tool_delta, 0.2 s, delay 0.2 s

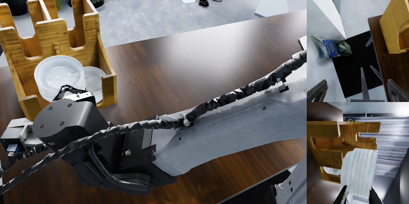R -122 372 327, -43 23 87, -11 -97 20, 34. L -421 240 280, -13 87 47, 98 3 21, 93. Camera 554, 7 75 66, 99 -10 0

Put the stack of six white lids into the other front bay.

R527507540498504501497 L500500500
